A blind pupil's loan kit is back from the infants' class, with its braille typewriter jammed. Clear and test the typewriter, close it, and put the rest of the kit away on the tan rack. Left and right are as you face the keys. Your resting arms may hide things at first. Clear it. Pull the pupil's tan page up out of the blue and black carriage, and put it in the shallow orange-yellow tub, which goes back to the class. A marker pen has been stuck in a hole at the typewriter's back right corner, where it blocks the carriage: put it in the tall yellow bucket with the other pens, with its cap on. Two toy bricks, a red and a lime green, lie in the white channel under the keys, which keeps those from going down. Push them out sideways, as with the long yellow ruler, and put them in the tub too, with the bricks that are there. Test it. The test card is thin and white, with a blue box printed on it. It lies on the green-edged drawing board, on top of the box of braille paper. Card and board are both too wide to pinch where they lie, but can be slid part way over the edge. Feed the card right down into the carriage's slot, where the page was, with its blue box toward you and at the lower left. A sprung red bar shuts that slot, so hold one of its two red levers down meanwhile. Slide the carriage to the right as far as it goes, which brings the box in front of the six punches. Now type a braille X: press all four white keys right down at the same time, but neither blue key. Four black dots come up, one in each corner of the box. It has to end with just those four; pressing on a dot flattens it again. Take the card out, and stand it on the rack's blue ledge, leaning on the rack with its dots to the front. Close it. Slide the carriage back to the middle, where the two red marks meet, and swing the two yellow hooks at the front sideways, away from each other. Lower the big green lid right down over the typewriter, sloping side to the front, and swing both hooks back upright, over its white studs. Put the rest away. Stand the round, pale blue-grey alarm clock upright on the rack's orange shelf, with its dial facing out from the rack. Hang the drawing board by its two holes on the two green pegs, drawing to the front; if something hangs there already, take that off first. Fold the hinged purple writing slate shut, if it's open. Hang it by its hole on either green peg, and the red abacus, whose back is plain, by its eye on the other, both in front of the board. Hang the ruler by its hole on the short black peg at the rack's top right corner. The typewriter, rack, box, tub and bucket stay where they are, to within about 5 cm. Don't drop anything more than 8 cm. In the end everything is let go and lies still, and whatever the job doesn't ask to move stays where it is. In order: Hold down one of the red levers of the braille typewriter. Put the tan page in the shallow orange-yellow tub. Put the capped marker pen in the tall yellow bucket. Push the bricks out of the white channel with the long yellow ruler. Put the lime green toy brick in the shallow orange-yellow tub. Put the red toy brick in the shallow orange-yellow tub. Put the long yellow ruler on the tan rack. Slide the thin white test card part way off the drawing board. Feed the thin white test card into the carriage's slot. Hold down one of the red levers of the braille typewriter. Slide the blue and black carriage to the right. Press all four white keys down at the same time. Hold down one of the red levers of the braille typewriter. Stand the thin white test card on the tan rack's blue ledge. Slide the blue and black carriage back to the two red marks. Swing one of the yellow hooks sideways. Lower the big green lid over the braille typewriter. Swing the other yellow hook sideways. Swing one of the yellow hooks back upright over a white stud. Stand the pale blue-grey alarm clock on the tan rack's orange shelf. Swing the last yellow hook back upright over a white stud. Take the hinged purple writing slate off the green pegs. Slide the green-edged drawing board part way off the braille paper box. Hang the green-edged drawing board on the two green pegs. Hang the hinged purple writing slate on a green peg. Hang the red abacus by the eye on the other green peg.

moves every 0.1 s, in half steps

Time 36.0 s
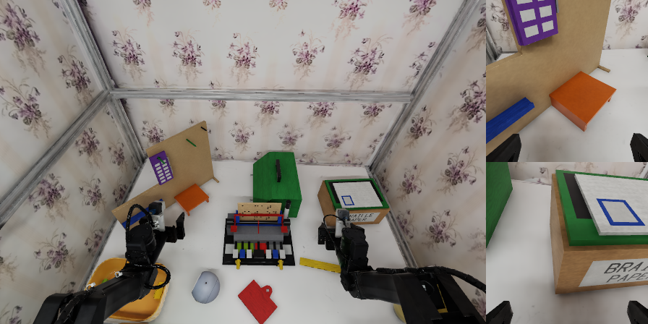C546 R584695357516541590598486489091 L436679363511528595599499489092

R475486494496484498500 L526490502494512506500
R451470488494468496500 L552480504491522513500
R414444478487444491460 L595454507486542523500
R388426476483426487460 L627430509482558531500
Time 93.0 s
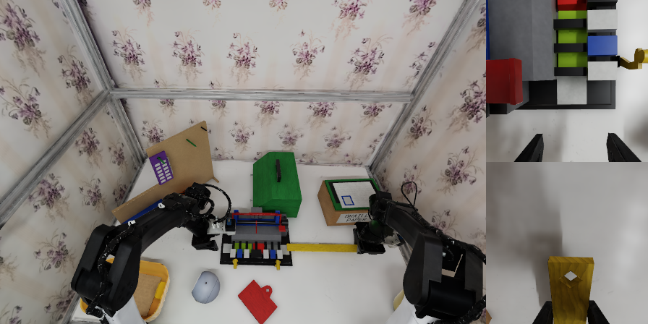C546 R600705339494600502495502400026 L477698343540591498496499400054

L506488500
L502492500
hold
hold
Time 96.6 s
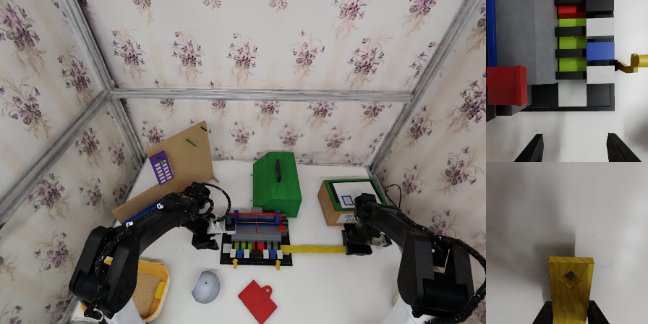C546 R591709340493600502497502400026 L478697343542591498495500400054

R488498499
R488496501
R490496501
R490494501502502496490
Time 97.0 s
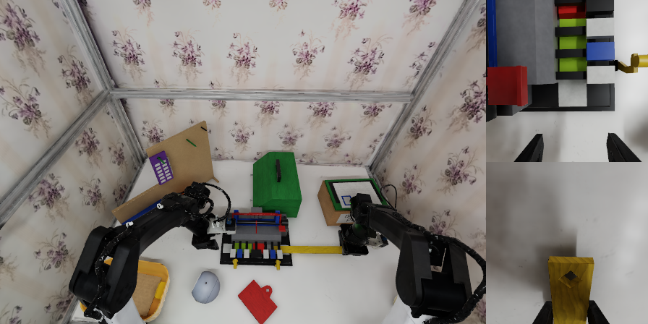C546 R589710340493600502497501400026 L478697343542591498495500400054

R490494501502502496490
R492494501502502494490
R492494501504502494490
R492494501504502494490
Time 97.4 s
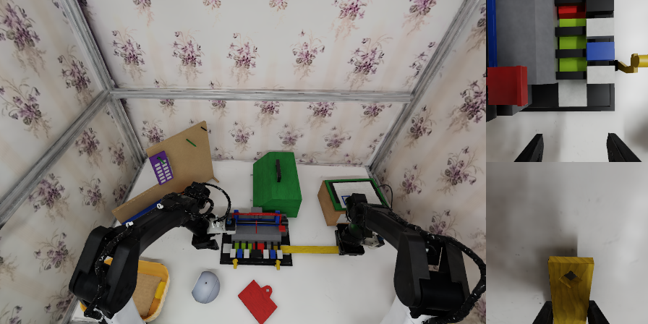C546 R586710340493600501497501400026 L478697343542591498495500400054

R494492500504502494490
R494490500504502494490
R496490502504502494490
R498490502503502492490
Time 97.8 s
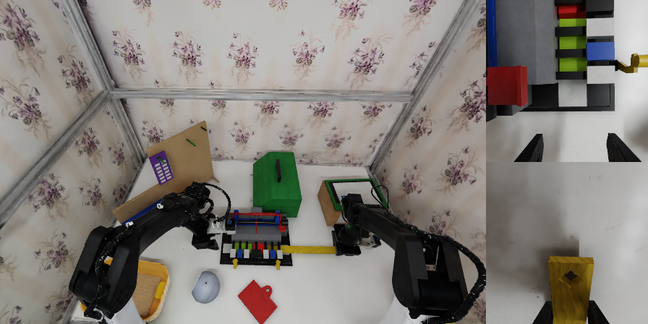C546 R583710340492600501497501400026 L478697343542591498495500400054

R496490502503502492490
R494490502503502492490
R498490500503502492490
R498490500503502492490
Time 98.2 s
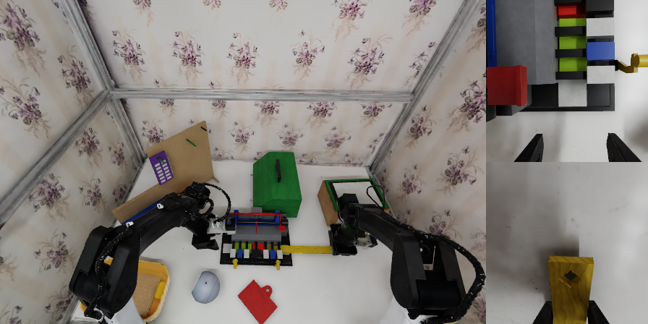C546 R580710340492600501496501400026 L478697343542591498495500400054

R498490500503502492490
R498490500503502492490
R496490500503502492490
R496488500503502492490
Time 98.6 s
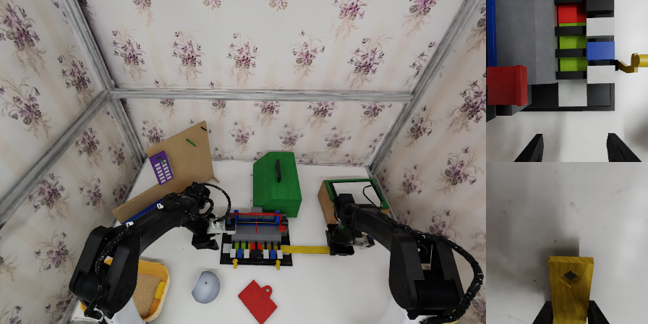C546 R577710340493600501496500400026 L478697343542591498495500400054

R498490500503502492490
R498490502503502492490
R498490502503502492490
R498488502505500492490
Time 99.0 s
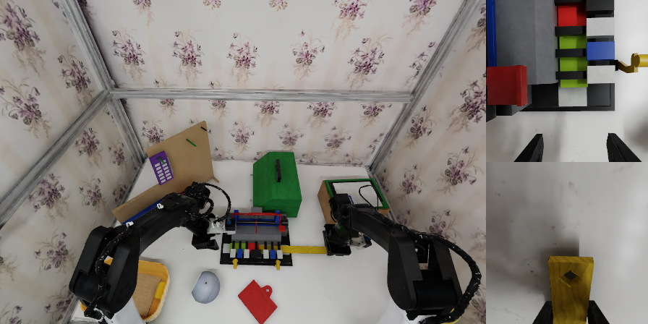C546 R575710340493600501496500400025 L478697343542591498495500400054

R496490502505500492490
R496490502503500492490
R498490502503502492490
R498488502503502492490
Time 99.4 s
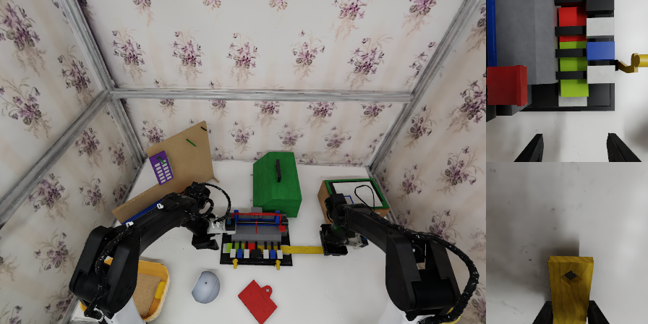C546 R572710340493600501496501400026 L478697343542591498495500400054

R498488502503502492490
R498488502503502492490
R496488504503502492490
R496488504503502492490
